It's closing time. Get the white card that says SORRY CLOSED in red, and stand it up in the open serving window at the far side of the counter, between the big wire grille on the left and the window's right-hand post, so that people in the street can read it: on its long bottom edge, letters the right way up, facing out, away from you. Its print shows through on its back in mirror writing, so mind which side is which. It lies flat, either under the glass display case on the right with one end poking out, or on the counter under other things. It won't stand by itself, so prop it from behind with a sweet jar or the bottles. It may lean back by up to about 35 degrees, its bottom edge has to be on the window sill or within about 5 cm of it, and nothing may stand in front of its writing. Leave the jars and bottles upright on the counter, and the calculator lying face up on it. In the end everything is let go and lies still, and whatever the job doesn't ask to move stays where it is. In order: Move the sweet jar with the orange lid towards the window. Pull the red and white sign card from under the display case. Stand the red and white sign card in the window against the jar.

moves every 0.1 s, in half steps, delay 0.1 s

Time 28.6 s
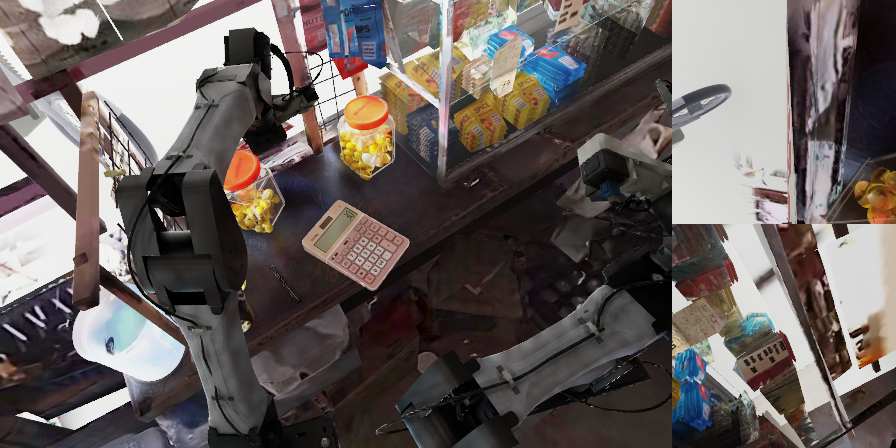C556 R573605348479483596547412494093 L445646401475582552540558429002

L497544524486504489500
L500546519486504489500
L504546517486504489500
L506550513482502487500
L509554508479502484500
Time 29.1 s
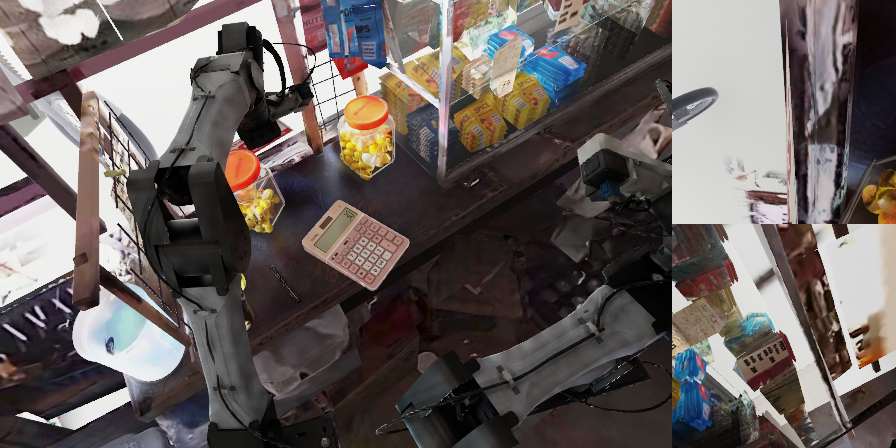C556 R573605348479483596547412494093 L443648403477585547540553425002

L510554506482500484500
L512558503483500482500
L514560500482500484500
L515560498484500485500
L515560498485500486500
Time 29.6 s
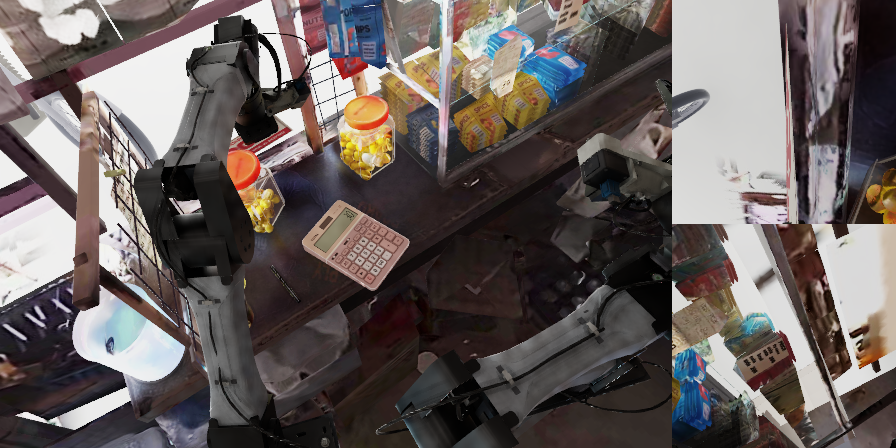C556 R573605348479483596547412494093 L442648405479587544540549422002

L517560496485500486500
L517560496485500486500
L517560496485500486500
L516556494485500486500
L517548492487500487500
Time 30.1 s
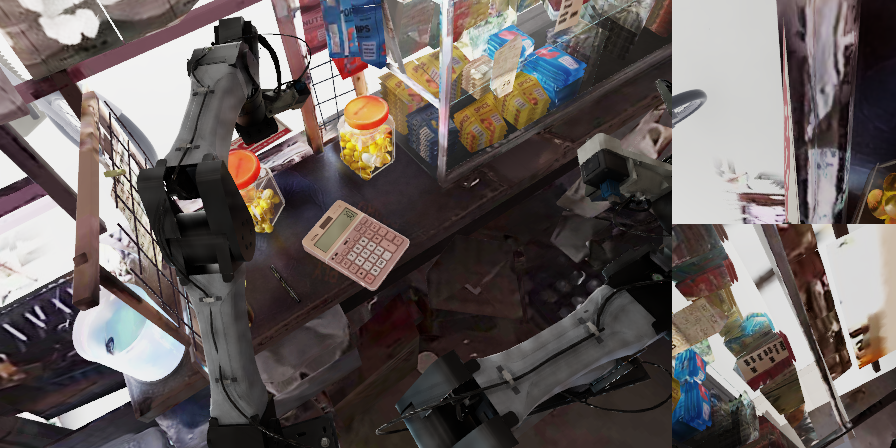C556 R573605348479483596547412494093 L441649406480588543541548422002

L518546490489500488500
L518544490489500488500
L516544489489500488500
L516542489488500490500
L516542489488500490500
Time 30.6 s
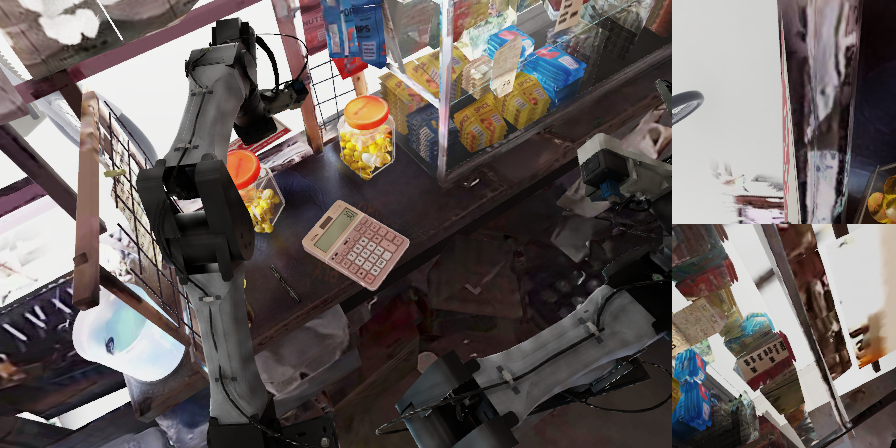C556 R573605348479483596547412494093 L441650406481588543542547422002

L516542489488500493500
L516540489488502493500
L515540488488502493500
L512502489496498502500
L507464488505496515500
L509444482508492521500
L511424476512488529500
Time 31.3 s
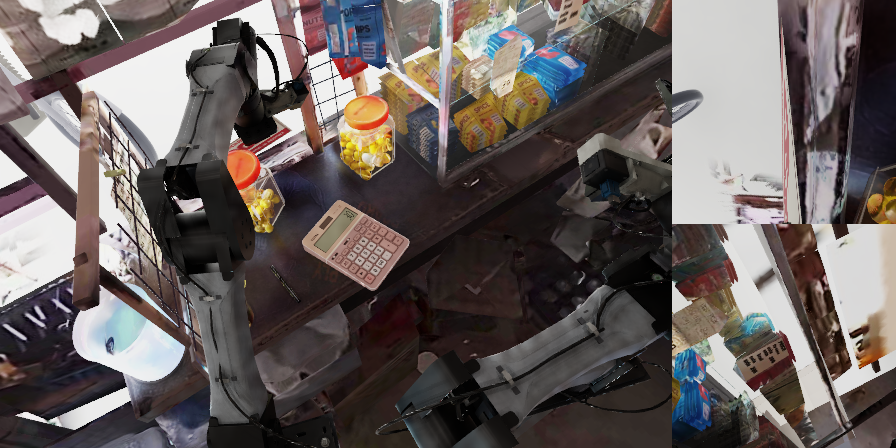C556 R573605348479483596547412494093 L441650406480588543542547423002

L504414467515486529500
L498404458516484527500
L492412457516486520500
L485420460514486516500
L482432469510490511500
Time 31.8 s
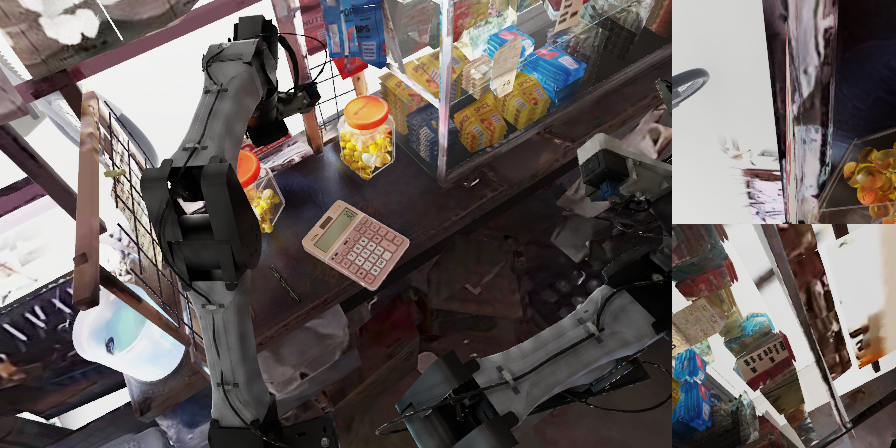C556 R573605348479483596547412494093 L445646400470587540540549423002

L478438474507492507500
L474450488505494503500
L470456502503494499500
L473466516504494498500
L475490529504494498500
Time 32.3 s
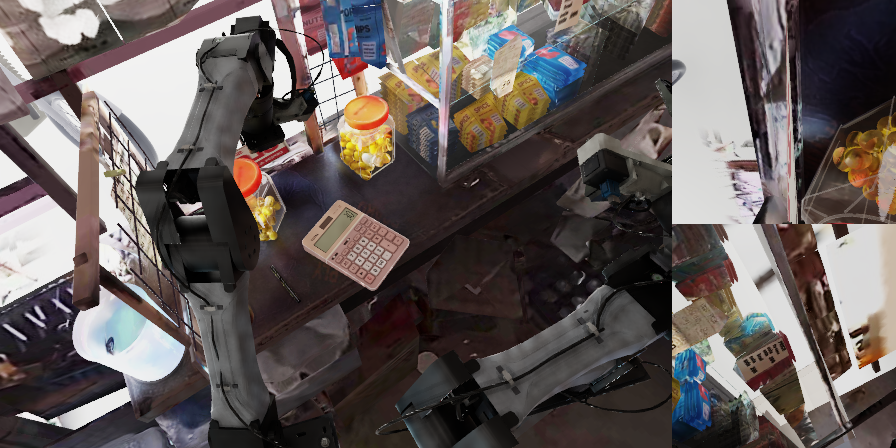C556 R573605348479483596547412494093 L444645393471591531542541419002

L478508527502496501500
L481510526502498501500
L482516524
L483524523
L488526523
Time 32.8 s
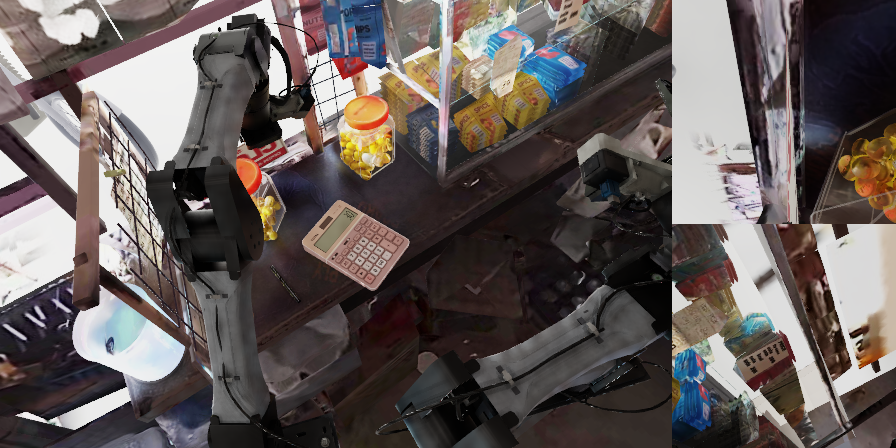C556 R573605348479483596547412494093 L443648396473592528543538418002

L492528523
L493526522
L494524520
L496520521
L498518522
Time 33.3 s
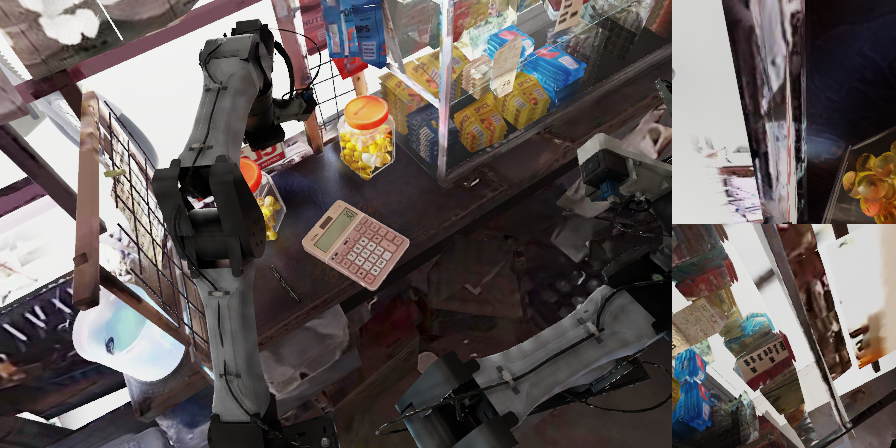C556 R573605348479483596547412494093 L443651398473592528543538418002

L498516522
L498516522
L498516522504494500500
L497514519
L498514518
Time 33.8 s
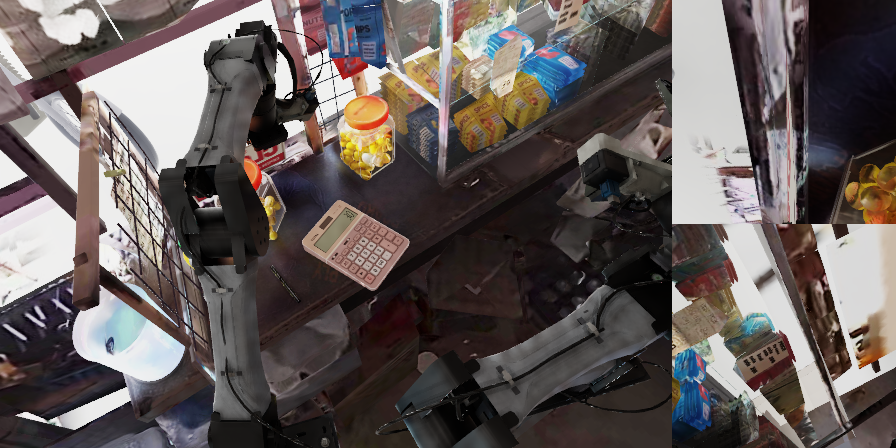C556 R573605348479483596547412494093 L444653400473592528544538418002

L499514516
L498514515
L498514515
L498514515
L498514515
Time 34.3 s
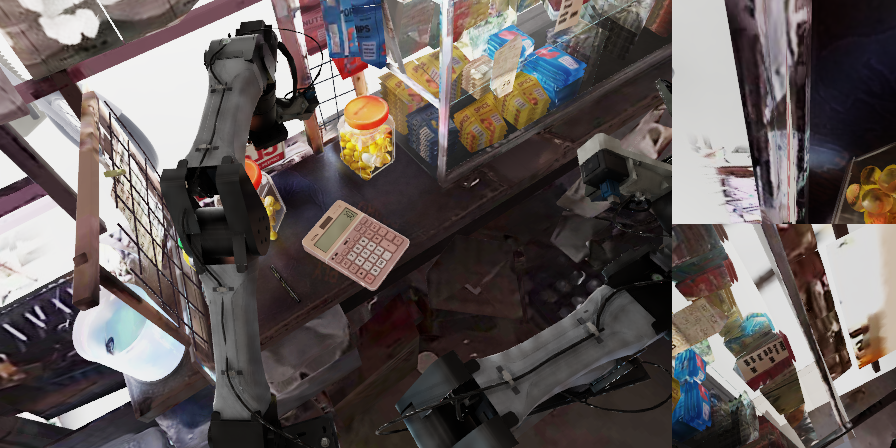C556 R573605348479483596547412494093 L444653400473592528544538419002

L498514515
L498514515502500501540
L498514515502500501540
L494504513504498505540
L490474512510498506529
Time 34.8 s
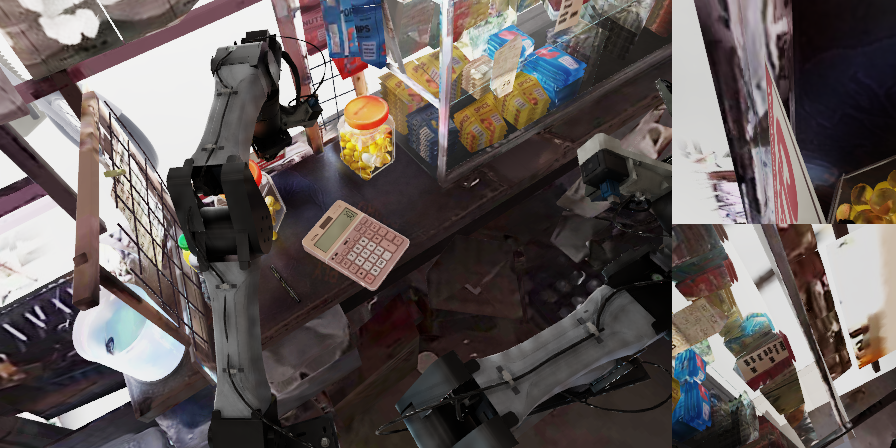C556 R573605348479483596547412494093 L445659400475594524545533417045

L490460512513498506518
L491462511510498506505
L492466509510498506500
L493476503507498504500
L495488497
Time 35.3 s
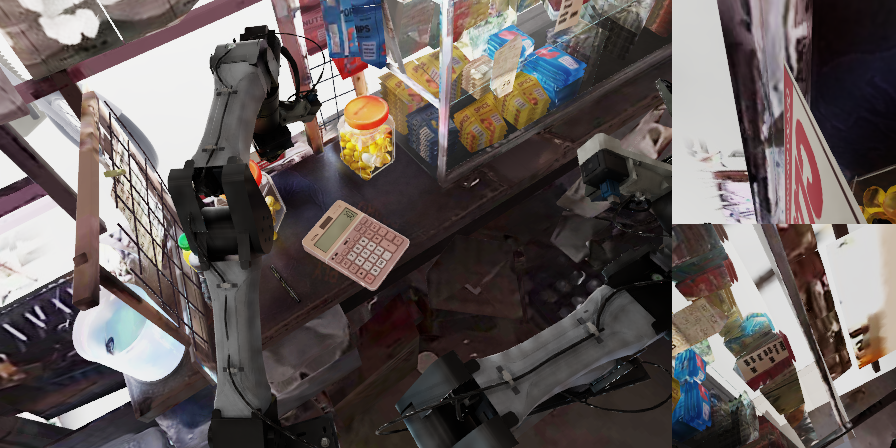C556 R573605348479483596547412494093 L444656402474592528545537419069

L501472487502500504500
L508454479
L514438471507500504500
L518434469508500503500
L527432461511502505500
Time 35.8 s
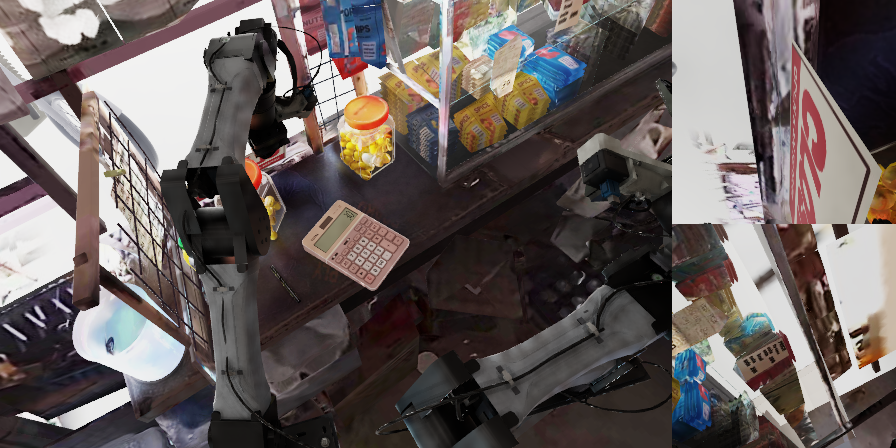C556 R573605348479483596547412494093 L443650400471591529545540420069

L534438458512502507500
L538440448511502509500
L540438445512500510500
L547432437518498513500
L553428432522498514500
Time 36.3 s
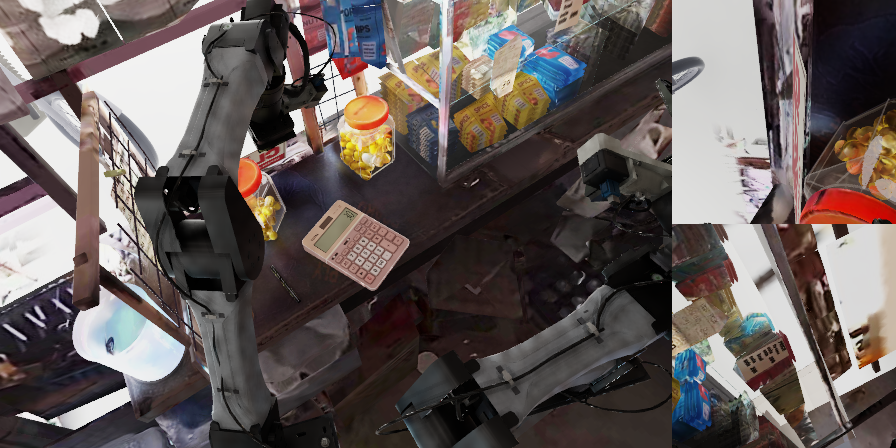C556 R573605348479483596547412494093 L450635390467586539542550424069

L557424425524498515500
L555424424524496518500
L533452452516494512500
L511484476506494509500
L496512491498494506500
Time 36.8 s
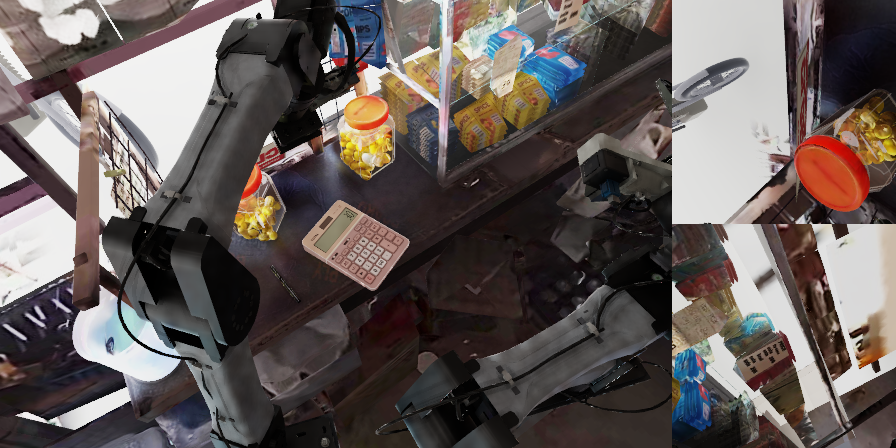C556 R573605348479483596547412494093 L463618378462576553536565433069

L493518493494496506500
L494518494495498504500
L496516495495498504500
L498514496
L498506499
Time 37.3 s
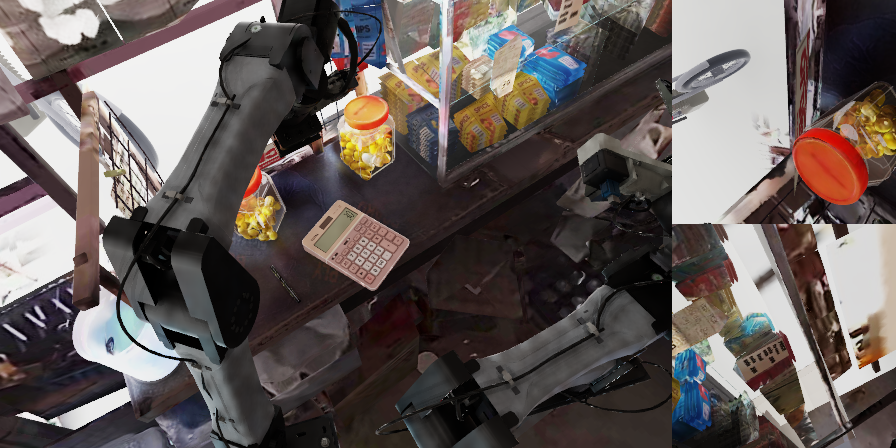C556 R573605348479483596547412494093 L462620377459575552536566434069

L498506499
L500506500
L500506500
L502506501
L502504501
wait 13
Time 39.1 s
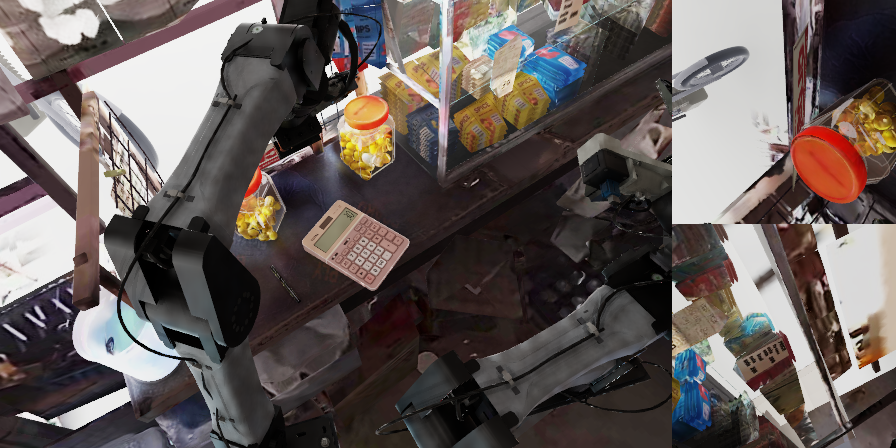C556 R573605348479483596547412494093 L461620377458575551536565433069

hold
hold
hold
hold
hold
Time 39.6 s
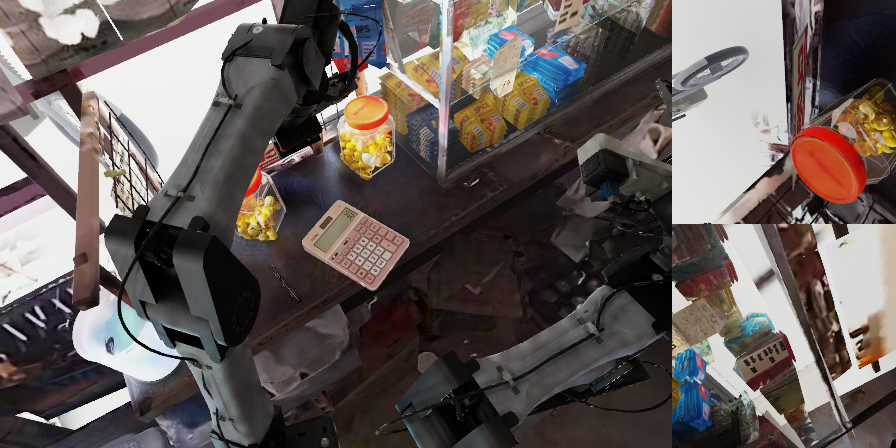C556 R573605348479483596547412494093 L461620377458575551536565433069

done
